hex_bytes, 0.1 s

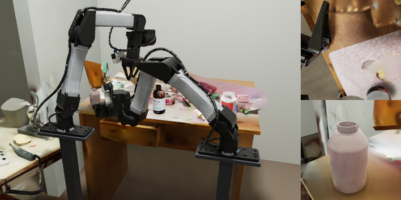R -217 512 1175, -57 8 81, 82 0 58, 85. L -88 390 1200, -12 99 -5, 57 11 81, 28. Camera 549, 0 39 92, 100 0 0

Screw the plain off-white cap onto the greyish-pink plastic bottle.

8008008008008008001578AE7D68388077DE79DFFF
